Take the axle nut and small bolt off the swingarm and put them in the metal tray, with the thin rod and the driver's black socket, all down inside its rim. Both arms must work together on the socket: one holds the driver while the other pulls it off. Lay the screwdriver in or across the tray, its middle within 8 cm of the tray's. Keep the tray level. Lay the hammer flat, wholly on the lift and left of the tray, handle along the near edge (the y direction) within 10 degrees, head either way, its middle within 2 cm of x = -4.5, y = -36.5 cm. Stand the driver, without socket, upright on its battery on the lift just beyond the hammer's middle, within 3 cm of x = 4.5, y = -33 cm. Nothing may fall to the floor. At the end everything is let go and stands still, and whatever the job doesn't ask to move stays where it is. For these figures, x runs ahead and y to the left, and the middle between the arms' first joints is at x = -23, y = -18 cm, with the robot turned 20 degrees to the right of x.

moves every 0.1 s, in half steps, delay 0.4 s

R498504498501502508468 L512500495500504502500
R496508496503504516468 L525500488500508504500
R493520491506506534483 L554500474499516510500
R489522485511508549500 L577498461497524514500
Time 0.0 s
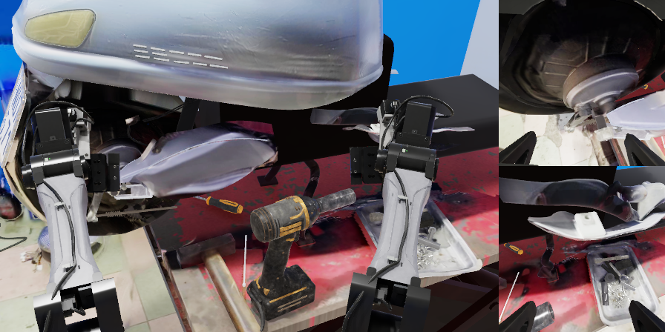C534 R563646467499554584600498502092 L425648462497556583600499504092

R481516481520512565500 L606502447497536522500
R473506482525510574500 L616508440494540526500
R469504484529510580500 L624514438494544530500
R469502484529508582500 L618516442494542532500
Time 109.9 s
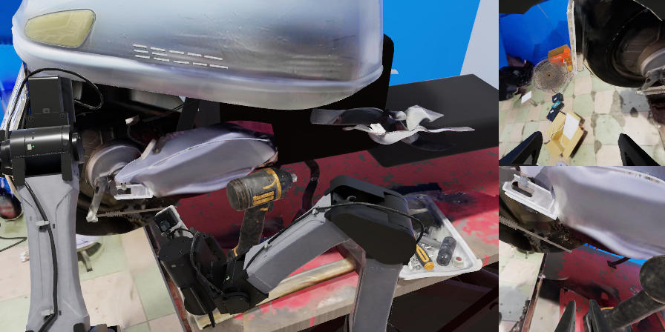C534 R468672448479512597585454524015 L412622430446553566583546531079

R443448540516492505500
R463456538511498511500
R472460536509502517500
R480464533507504517500
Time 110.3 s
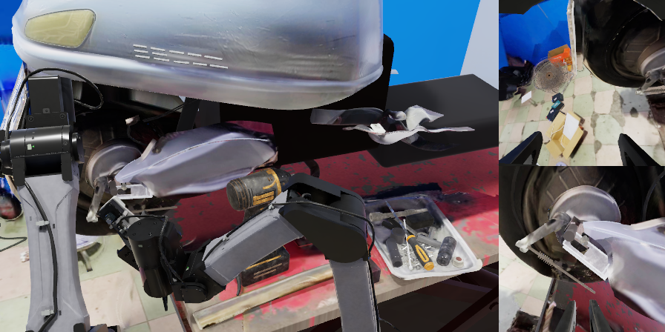C534 R447666453468508594574439530015 L412622430446553566583546531079

R484462529505504518500
R486464523505502518500
R488466523505502518500
R491470517505500516500
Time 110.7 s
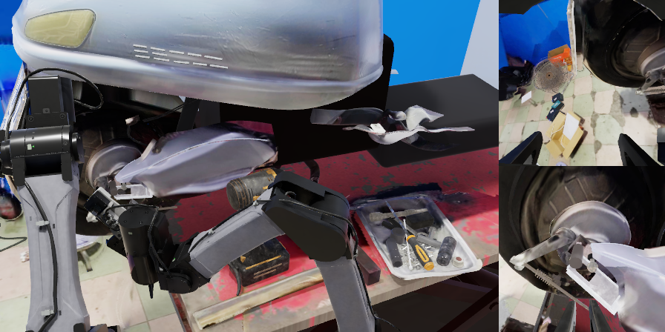C534 R442665459468505595571436528015 L412622430446553566583546531079

R491472511505500516500
R493472508505498516500
R493472508505498516500
R493472508505498514500
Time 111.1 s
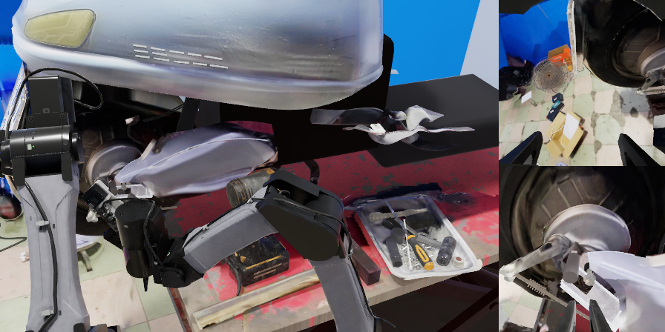C534 R441664462470504595573437526015 L412622430446553566583546531079

R493472508505500514500
R496474506503500514500
R498478504503500512500
R498480502501500510500
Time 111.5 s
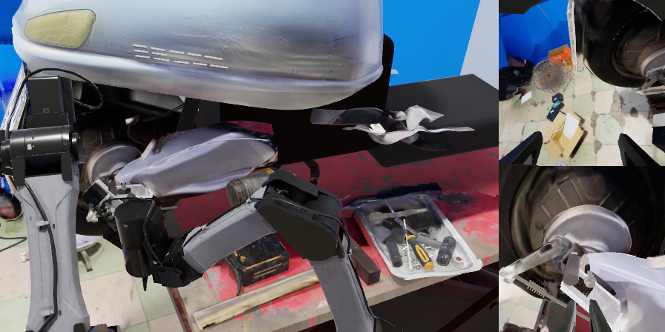C534 R440663462470504595573437526015 L412622430446553566583546531079

R498480502501500510500
R500482502501500508500
R502484502501500508500
hold
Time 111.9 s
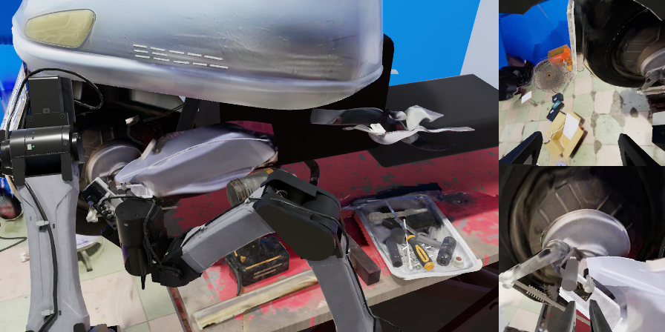C534 R440663463470502595575438525015 L412622430446553566583546531079

R500510494
R500512494498498494500
R500512494498498494500
R500512494498498494500
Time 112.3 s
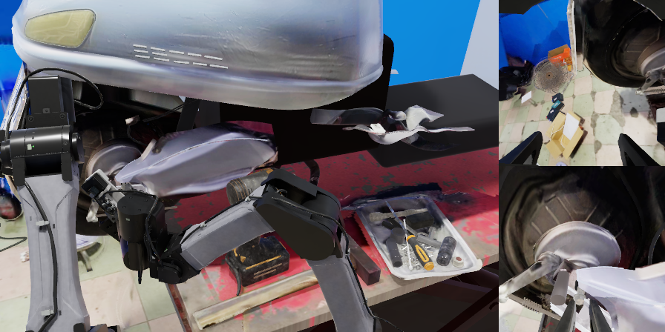C534 R440659464470499595579443524015 L412622430446553566583546531079

R500512494498500494500
R502512496498500494500
R502512498498500494500
R502510498
R502506498
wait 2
R500502500
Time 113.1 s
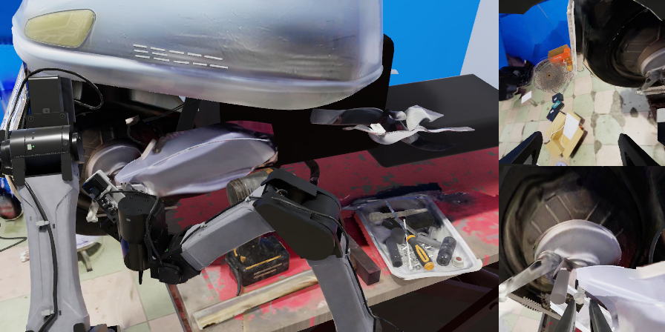C534 R440660464470499595578442524015 L412622430446553566583546531079

R498502500
R496502500
R494502502
R494502504
R494502506
R491500507500502500500
R491500511
R491500511
R491500509
R489500507
R489500507
R489500507
R489500507
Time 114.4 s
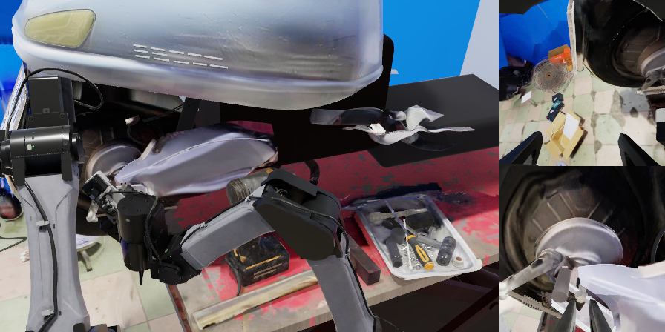C534 R440660464470500595577442524015 L412622430446552566583546531079

R492500505
R494500506
R498500504
hold
hold
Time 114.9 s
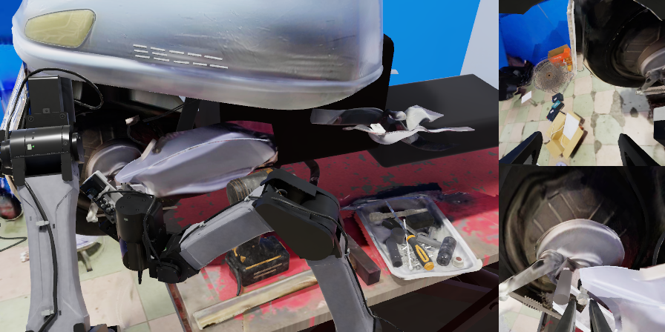C534 R439660464470500595577441525015 L412622430446552566583546531079

hold
hold
R498500504
R498500504
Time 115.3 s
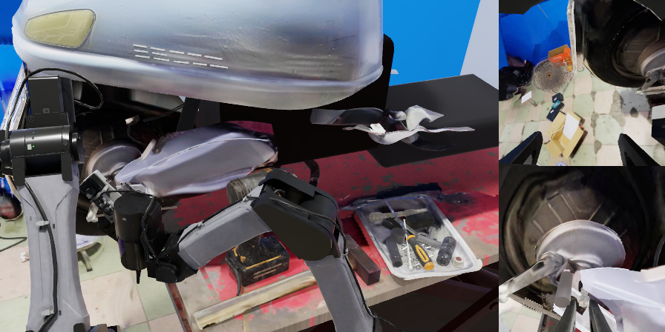C534 R439660465471500596577441524015 L412622430446552566583546531079

R498500504
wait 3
R498500502500500502495
R498500502500500502495
hold
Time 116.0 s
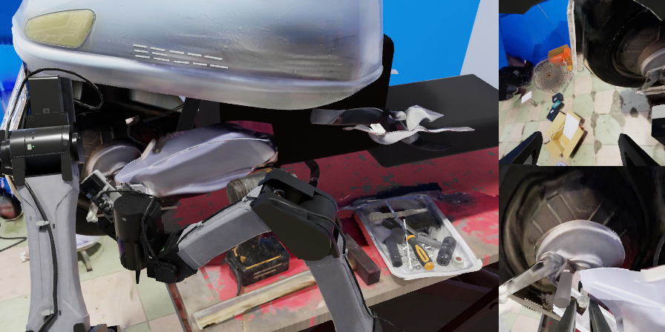C534 R439660465471500596578442524015 L412622430446552566583546531079

hold
hold
hold
R500502500500498498491
R500502500500498498491
